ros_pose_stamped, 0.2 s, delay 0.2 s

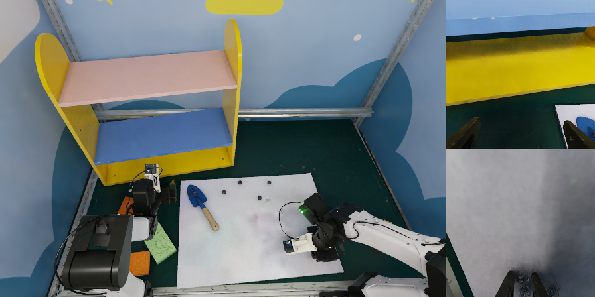R 147 -217 21, -1 0 -100, 100 5 -1, 17. L 388 295 68, 89 -4 -46, -3 -100 3, 92. Camera -123 97 875, 64 -3 -77, -3 -100 2
right_pose: {position: {x: 0.1467, y: -0.2172, z: 0.0206}, orientation: {x: -0.690, y: -0.724, z: 0.006, w: 0.003}}
right_gripper: {position: 0.0170}
left_pose: {position: {x: 0.3875, y: 0.2951, z: 0.0677}, orientation: {x: 0.854, y: -0.006, z: 0.521, w: 0.019}}
left_gripper: {position: 0.0922}

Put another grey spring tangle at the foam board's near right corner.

right_pose: {position: {x: 0.1467, y: -0.2161, z: 0.0237}, orientation: {x: -0.689, y: -0.724, z: 0.003, w: 0.000}}
right_gripper: {position: 0.0277}
left_pose: {position: {x: 0.3876, y: 0.2951, z: 0.0679}, orientation: {x: 0.853, y: -0.006, z: 0.521, w: 0.019}}
